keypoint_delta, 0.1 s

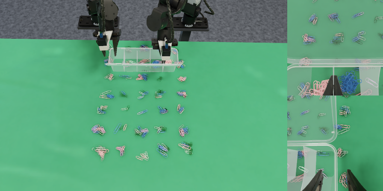R -130 689 562, 5 83 -56, -100 7 1, 41. L 88 714 540, 0 83 -55, -100 1 1, 2. Camera 816, 1 88 47, 100 -1 0

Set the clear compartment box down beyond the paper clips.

R500512489499499499508501499 L500500500505500500496500500
